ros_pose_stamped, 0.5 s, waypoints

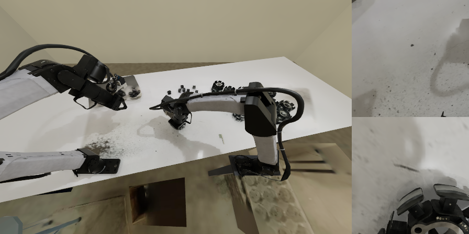R 232 2 23, 11 11 -99, 73 -68 0, 34. L 257 284 191, 33 -15 -93, -43 -90 0, 47. Camera -61 1 573, 54 1 -84, 0 -100 -1
right_pose: {position: {x: 0.2317, y: 0.0025, z: 0.0233}, orientation: {x: -0.914, y: -0.397, z: -0.075, w: 0.030}}
right_gripper: {position: 0.0341}
left_pose: {position: {x: 0.2565, y: 0.2836, z: 0.1907}, orientation: {x: 0.959, y: -0.218, z: 0.179, w: 0.039}}
left_gripper: {position: 0.0467}

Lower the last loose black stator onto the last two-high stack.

right_pose: {position: {x: 0.2445, y: -0.0125, z: 0.0818}, orientation: {x: -0.915, y: -0.395, z: -0.073, w: 0.028}}
right_gripper: {position: 0.0000}
left_pose: {position: {x: 0.2568, y: 0.2834, z: 0.1913}, orientation: {x: 0.958, y: -0.218, z: 0.180, w: 0.038}}
left_gripper: {position: 0.0470}
